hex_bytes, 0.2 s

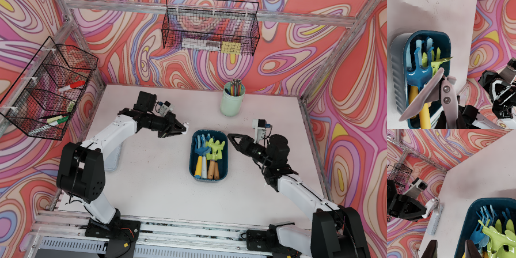R 167 705 420, -71 21 67, 49 83 26, 29. L -29 717 458, 86 50 7, 50 -87 0, 10. Camera 901, 2 84 54, 100 -2 0

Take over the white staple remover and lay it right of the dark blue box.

77E74E87B91078A8AAB467528F085471387E6BDFFF
